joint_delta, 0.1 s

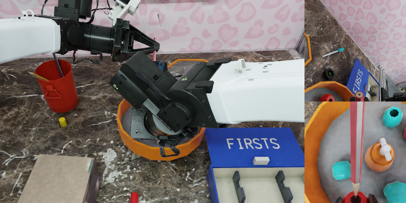R joints 53 102 74 -33 24 49, 310 -4 117, 59 12 -80, 1 -99 -14, 27. L joints -19 123 100 -10 68 -21, 450 -11 219, 1 -98 -21, -61 -17 77, 6. Camera -56 19 543, 71 -4 -70, -6 -100 0

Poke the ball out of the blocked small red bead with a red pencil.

R500499505495501502488 L500500500500500500494
